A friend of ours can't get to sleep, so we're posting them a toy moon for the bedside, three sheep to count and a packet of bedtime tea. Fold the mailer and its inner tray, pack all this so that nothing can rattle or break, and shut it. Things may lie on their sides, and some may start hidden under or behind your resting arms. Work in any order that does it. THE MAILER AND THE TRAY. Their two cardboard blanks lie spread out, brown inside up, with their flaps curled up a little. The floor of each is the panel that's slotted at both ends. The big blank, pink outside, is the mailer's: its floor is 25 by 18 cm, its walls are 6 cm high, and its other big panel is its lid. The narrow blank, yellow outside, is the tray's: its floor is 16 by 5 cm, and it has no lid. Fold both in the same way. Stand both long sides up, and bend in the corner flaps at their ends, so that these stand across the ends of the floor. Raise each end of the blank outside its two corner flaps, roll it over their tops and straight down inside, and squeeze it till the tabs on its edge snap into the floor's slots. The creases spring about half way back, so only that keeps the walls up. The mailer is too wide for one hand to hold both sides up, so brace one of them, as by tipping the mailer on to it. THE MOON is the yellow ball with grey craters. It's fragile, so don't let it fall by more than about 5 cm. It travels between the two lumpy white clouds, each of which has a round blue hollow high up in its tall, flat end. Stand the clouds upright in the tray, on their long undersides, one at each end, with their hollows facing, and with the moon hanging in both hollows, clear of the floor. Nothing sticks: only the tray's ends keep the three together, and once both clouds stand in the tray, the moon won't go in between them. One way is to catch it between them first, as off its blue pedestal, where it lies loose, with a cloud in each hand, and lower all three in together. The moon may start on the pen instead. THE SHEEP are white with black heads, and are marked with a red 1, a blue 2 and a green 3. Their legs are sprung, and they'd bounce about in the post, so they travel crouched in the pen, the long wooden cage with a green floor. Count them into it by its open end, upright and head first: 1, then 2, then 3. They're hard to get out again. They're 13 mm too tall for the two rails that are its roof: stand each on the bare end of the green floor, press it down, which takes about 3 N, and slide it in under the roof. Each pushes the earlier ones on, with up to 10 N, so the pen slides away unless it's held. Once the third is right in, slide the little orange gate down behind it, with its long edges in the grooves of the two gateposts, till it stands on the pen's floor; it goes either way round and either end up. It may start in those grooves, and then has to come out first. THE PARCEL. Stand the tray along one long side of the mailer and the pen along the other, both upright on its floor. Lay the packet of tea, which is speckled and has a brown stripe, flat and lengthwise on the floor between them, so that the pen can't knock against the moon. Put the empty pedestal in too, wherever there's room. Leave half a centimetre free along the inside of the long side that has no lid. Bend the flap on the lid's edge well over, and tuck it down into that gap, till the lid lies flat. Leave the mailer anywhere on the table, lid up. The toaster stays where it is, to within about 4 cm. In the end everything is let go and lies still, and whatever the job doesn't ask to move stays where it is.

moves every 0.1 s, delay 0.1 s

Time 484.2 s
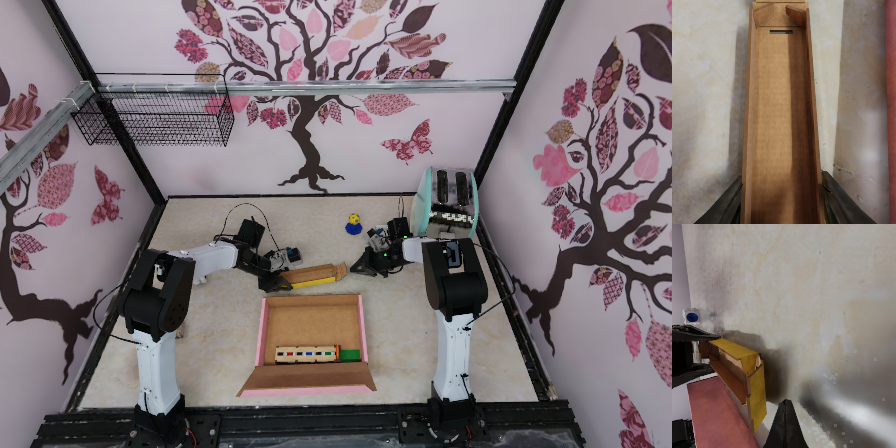C549 R512716392422561512563577511000 L466717383561578512519499402052

R499493502
R500493502
R500493503
R500493503
R499493502
R499493502
R500493502
R500493503
R500493503
R499493502
R499493502
R500493502
R500493503
R500493503
R499493503
R499493502
R500493502
R500493503
R500493503
R499493502
R499493502
R499488504503500499500
R498484505504500498500
R498484505504500498500
R499484506505500499500
R500487505504500499500
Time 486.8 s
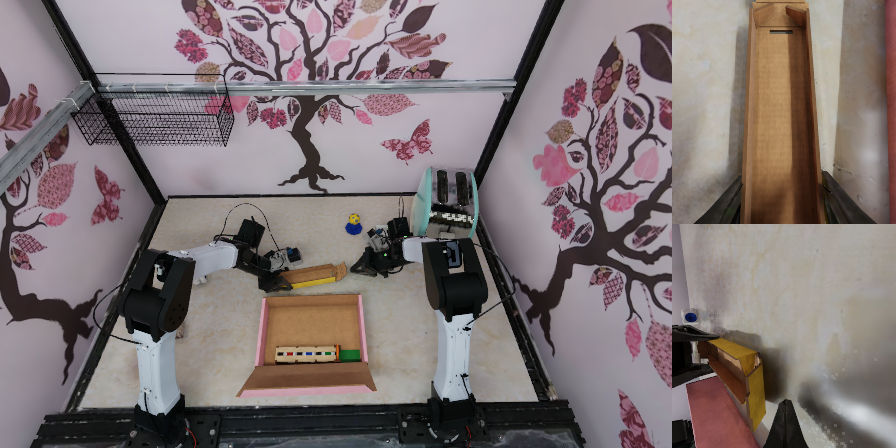C549 R512716392423562512563577511000 L466717383561578512519499402052

R500491504503500500500
R501493503
R500494503502500500500
R500494502
R499493502
R499493502
R499493502
R499494502
R499494502
R499493502
R499493502
R499493502
R499493502
R499494502
R499494502
R499494502
R499494502
R499494502
R499494502
R499494502
R499494502
R500494503
R500494503
R500495503
R500496502
R500496501
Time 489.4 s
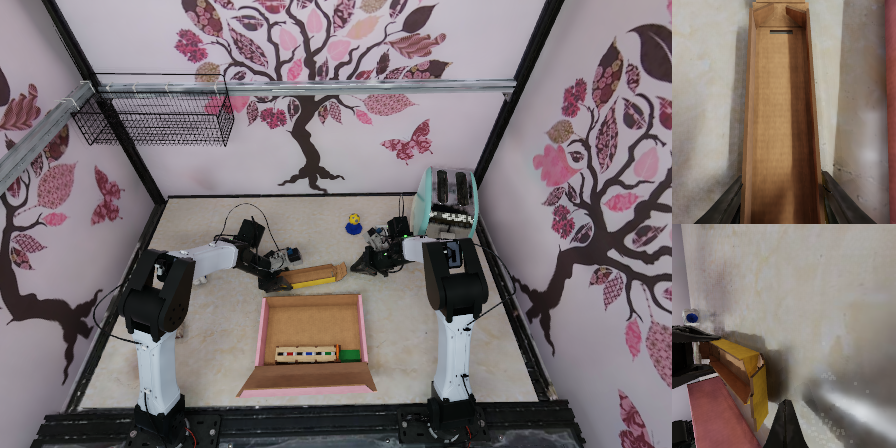C549 R512715392423562513563577511000 L466717383561578512519499402052

R500496501
R500496501
R500497501
R500497501
R500497501
R500494503502500500500
R500489505503500500500
R501490504503500500500
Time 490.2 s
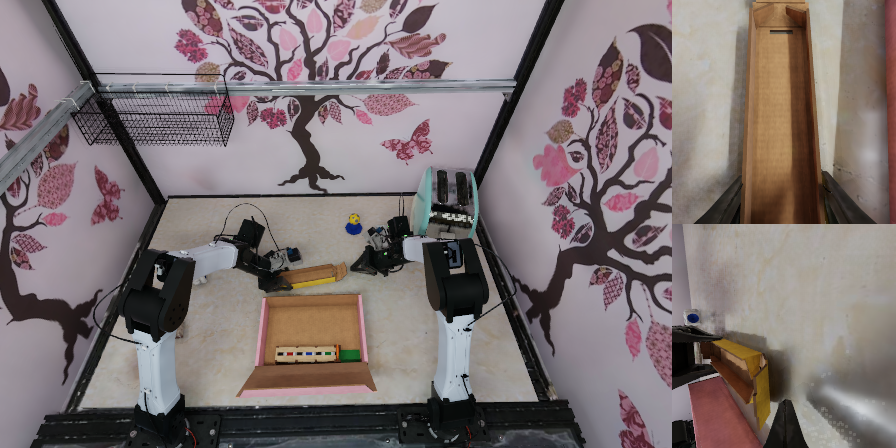C549 R512714392422562514563577512000 L466717383561578511519499402052

R500492503
R500499500
R500505499499500499500
R501508498
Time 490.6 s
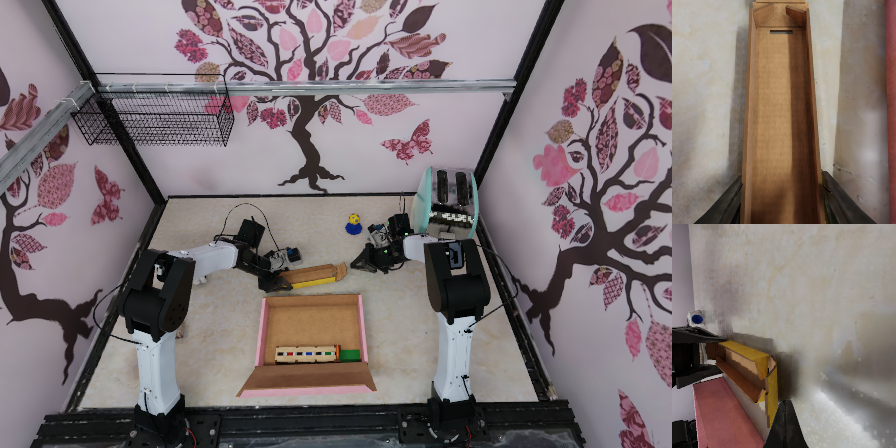C549 R512713393422561515563577513000 L466717383561578511519499402052

R501508498498500500500
R501508498
R501508498
R500508497
R500508497
R500508497
R500508497
R500508497
R500508497
R500508498
R500508498
R500508498
R500507498
R500508497
R500507497
R500507498
R500507498
R501507498
R501507498
R500507498
R500507497
R500507497
R500507497
R500507497
R500507497
R500507497
R496508498 L500502500
R492509499 L500504500
R489505500 L500504500
R485502499 L500503501
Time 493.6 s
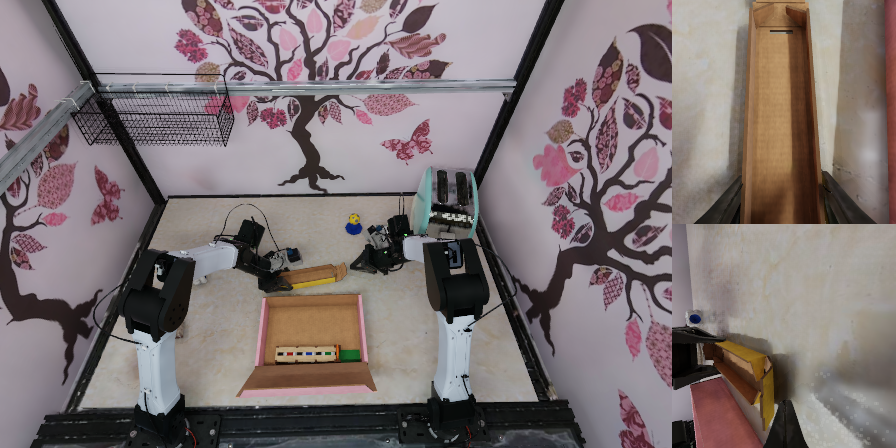C549 R510714393422561514563577513000 L466717382561578511519499402052

R484500498 L500503501
R485499498 L500503501
R487498499 L500503501
R490495500 L500503501
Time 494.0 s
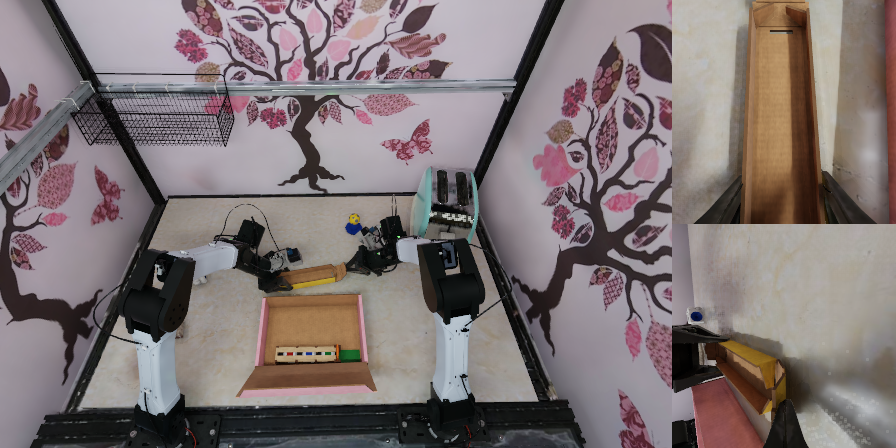C549 R506714391422561513562577513000 L466717382561578511519499402052

R490493500 L500503500
R491491500 L501503500
R490489500 L501503500
R490487500 L500503501
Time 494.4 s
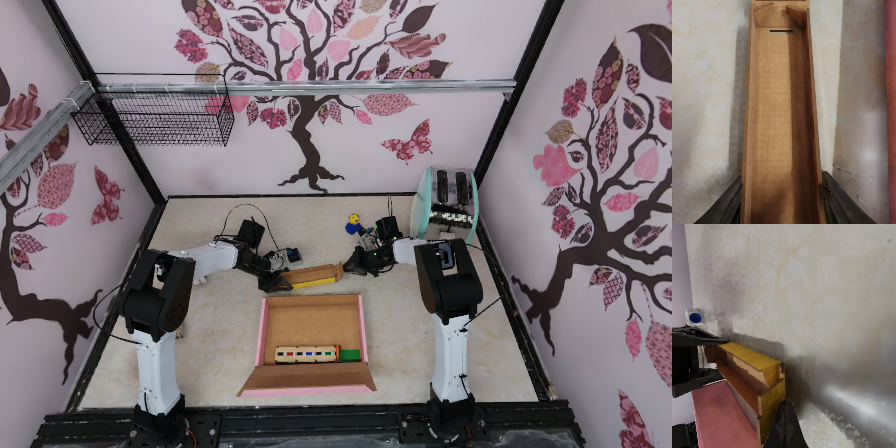C549 R504715391422562512563577511000 L466717382561578511519499402052

R491487500 L500503501
R492487500 L500503501
R493486501 L500503500
R494486501 L500503500
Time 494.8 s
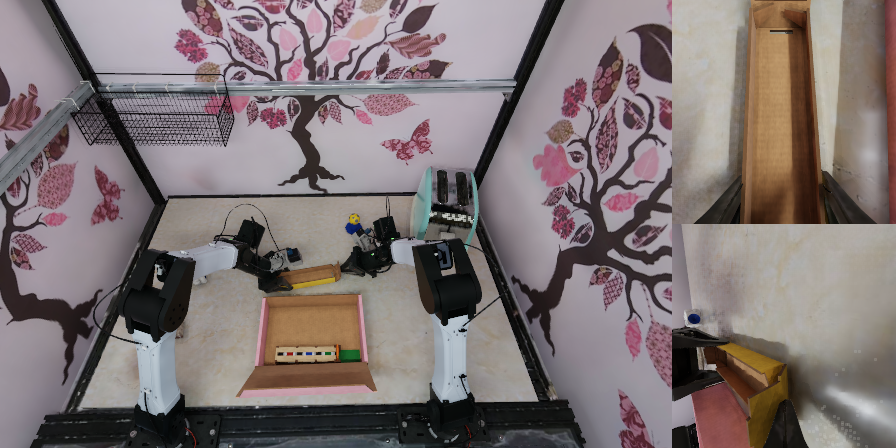C549 R503715391423562512563577510000 L466717382561578511519499402052

R494486501 L500503500
R495486501503500500500 L500503500
R494486501503500500500 L500503500
R494486501503500501500 L501503500
R494486501503500501500 L501503500
R495486501503500501500 L500503500
R495486501503499501500 L500503501
R495486501503499501500 L500503501
R495486501503500501500 L500503501
R495486501503500501500 L500503501
R495486501503499501500 L500503501
R495486501503499501500 L500503500
R495486501503500501500 L500503500
R495485501503500501500 L500503500
R495486501503499501500 L500503500
R494486501503499501500 L500503500
R495486501503500501500 L500503501
R495486501503500501500 L500503501
R494486501503499501500 L500503501
R494485501503499501500 L500503501
R495486501503500501500 L500503501
R495486501503500501500 L500503501
R494484501503500501500 L500503501
R494482501503500501500 L500503501
R494485501503499501500 L500502501
R494488501503499501500 L500502501
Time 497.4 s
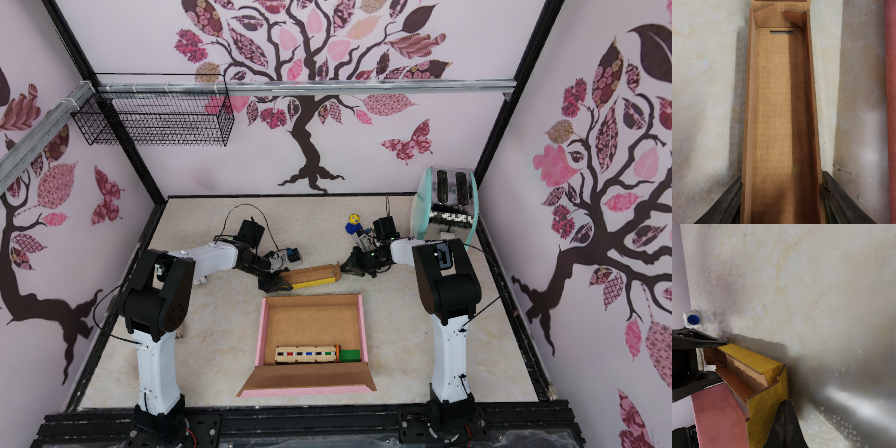C549 R503715391423563512564576510000 L466717383561578512519499402052

R495490501503499501500 L499503501
R494489501503499501500 L500503501
R494489501503499501500 L500502500
R494489501503499501500 L500503500
R495489501503499501500 L499502501
R495489501503499501500 L499503501
R495489501503499501500 L500502501
R495490501503499501500 L500503500
R495490501503499501500 L500502500
R495490501503500501500 L499503501
R495490501503500501500 L500503500
R495490501503500501500 L500502501
R496491501 L500503500
R498491501 L499503500
R498492501 L499503500
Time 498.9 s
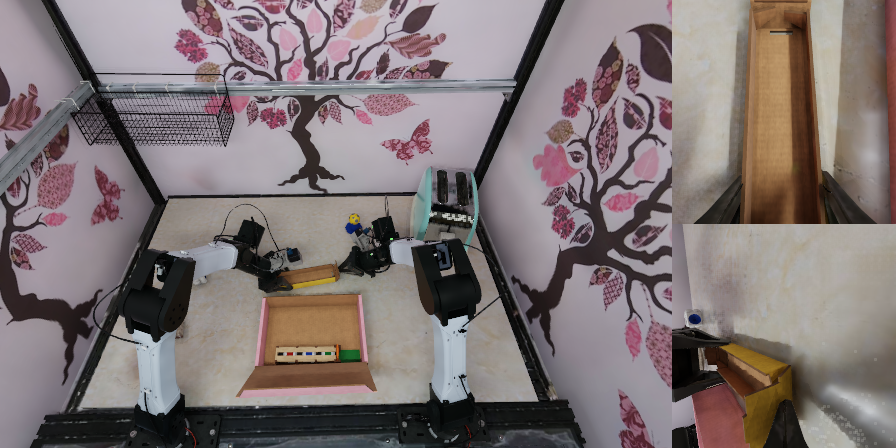C549 R502714391423562513563576511000 L466717383561578512519500402052

R498492501 L499503500
R498492501 L499503500
R498492501 L500503500
R498492501 L500502500
R498492501 L500503500
R498492501 L499503500
R499494501 L499503499
R500496501 L499503499
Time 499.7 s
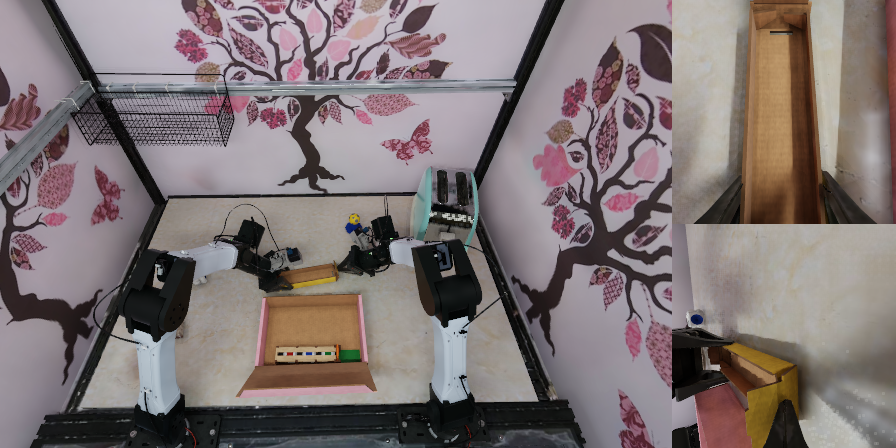C549 R502712391423562514563577512000 L466717383562578512519500402052

L499503498
L498503498
L498503498
R499501500500500500528 L498503498
R498502499500500500528 L498503498
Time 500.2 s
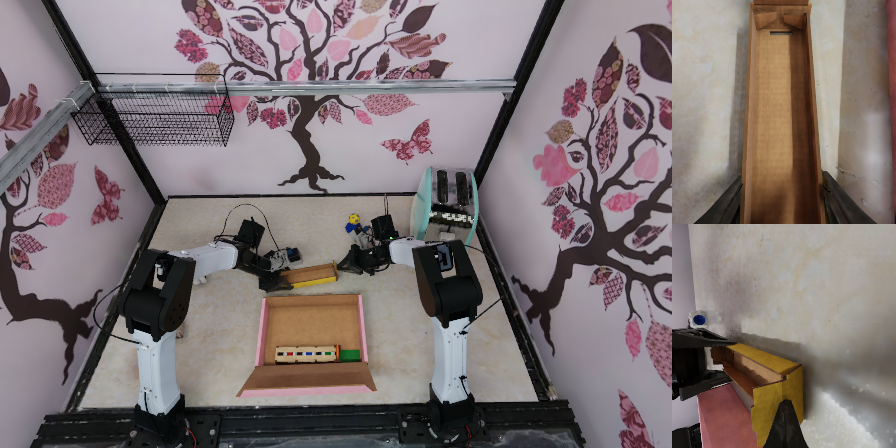C549 R502712391422562514563577512007 L466717383562578512519500402052

R496502499500500500521 L498503498
R495503499 L499503498
R495503499 L499503498
R496504499 L499503498
